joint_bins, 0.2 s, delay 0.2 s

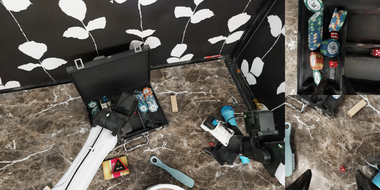R joints -6 86 57 -37 -23 -42, 340 -273 111, 41 35 -84, 64 -77 -1, 76. L joints -34 143 131 -66 -20 -44, 470 55 63, 35 17 -92, 23 -97 -9, 26. Camera 211 -9 766, 47 -9 -88, -19 -98 0

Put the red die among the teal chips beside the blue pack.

128 128 128 128 128 128 210 129 130 126 132 128 127 69
